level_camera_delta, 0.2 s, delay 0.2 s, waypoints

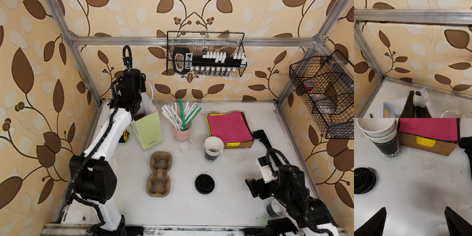R 321 742 280, -22 72 66, 95 0 32, 84. L -199 530 643, -23 28 93, 97 2 24, 3. Camera 887, 0 78 62, 100 0 0

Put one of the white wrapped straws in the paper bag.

R500499499500499501499 L494507500505502500499
